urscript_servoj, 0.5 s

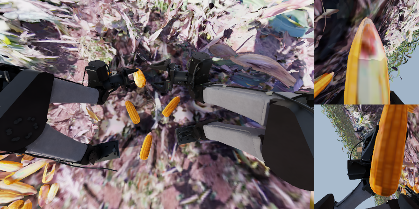R joints 6 78 22 32 -60 95, 280 -68 322, 37 91 -19, -48 1 -88, 80. L joints -20 109 36 47 45 -104, 343 6 237, 35 -87 -33, 62 -5 79, 50. Camera 48 -14 715, 24 -11 -96, -18 -98 7
servoj([0.1091, 1.3643, 0.3911, 0.5661, -1.0448, 1.6594]) # right
rq_move(32) # right
servoj([-0.3403, 1.9090, 0.6217, 0.8268, 0.7831, -1.8200]) # left
rq_move(118) # left

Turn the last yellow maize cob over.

servoj([0.1166, 1.3733, 0.3907, 0.5758, -1.0067, 1.6745]) # right
rq_move(31) # right
servoj([-0.3275, 1.8330, 0.6073, 0.9381, 0.8313, -1.8165]) # left
rq_move(149) # left
